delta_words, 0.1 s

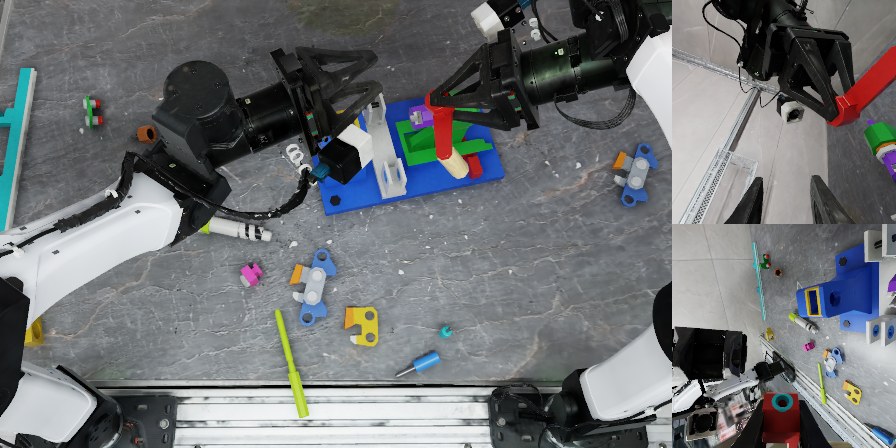R 128 566 333, -85 53 0, 53 85 -7, 21. L 39 532 346, 91 -4 42, 18 94 -30, 35. Camera 815, 1 95 32, 100 -1 0

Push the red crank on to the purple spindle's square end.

R left 22 up 29 away 19 tipnear 1 cw 1 tipleft 8 close 21 L left 2 down 4 near 4 tipaway 5 cw 5 tipright 3 close 1
